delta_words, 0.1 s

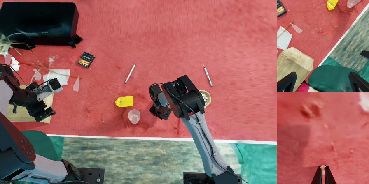R 117 1092 271, 2 100 -2, 87 -3 -49, 7. L -355 757 234, 23 96 15, 57 -1 -82, 91. Camera 1105, 0 94 35, 100 0 0

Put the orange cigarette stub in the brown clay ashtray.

R right 11 up 44 away 3 tipnear 1 close 5 L right 0 tipaway 0 open 1
